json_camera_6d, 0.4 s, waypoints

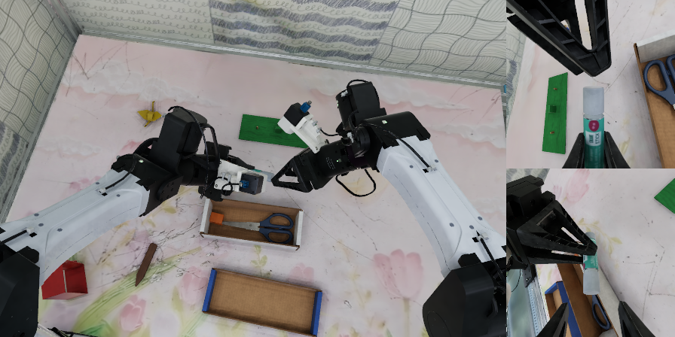R 61 13 681, -76 27 59, 51 -31 80, 49. L -12 8 711, 74 5 67, -17 98 12, 18. Camera 767, 1 -35 -94
{"right": {"position": [0.061, 0.013, 0.681], "rotation": [-0.403, -0.911, -0.092, 0.514, -0.309, 0.800], "gripper": 0.049}, "left": {"position": [-0.012, 0.008, 0.711], "rotation": [0.653, 0.208, -0.728, -0.173, 0.977, 0.123], "gripper": 0.018}}

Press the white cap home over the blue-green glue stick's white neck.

{"right": {"position": [0.063, 0.015, 0.675], "rotation": [-0.400, -0.911, -0.097, 0.504, -0.307, 0.807], "gripper": 0.049}, "left": {"position": [-0.012, 0.008, 0.711], "rotation": [0.653, 0.207, -0.728, -0.173, 0.977, 0.123], "gripper": 0.013}}
